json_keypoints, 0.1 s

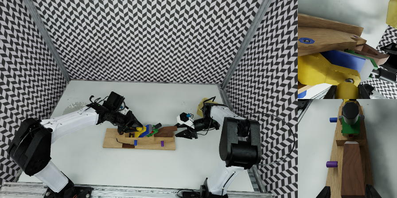R 282 -185 114, -4 86 -50, 100 3 -3, 45. L 281 8 134, 2 -75 -67, 34 -62 71, 27. Camera -110 -51 817, 65 2 -76, 4 -100 1
{"right": {"points": [286.8, -288.4, 174.7, 249.3, -186.0, 115.1, 314.0, -183.9, 113.3]}, "left": {"points": [278.7, 97.8, 213.5, 289.2, -6.4, 150.3, 273.4, 23.0, 116.9]}}

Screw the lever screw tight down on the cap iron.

{"right": {"points": [290.6, -280.8, 169.3, 255.0, -177.9, 109.0, 320.9, -176.7, 108.3]}, "left": {"points": [281.2, 94.3, 214.9, 283.1, -2.2, 142.8, 286.8, 11.0, 128.2]}}
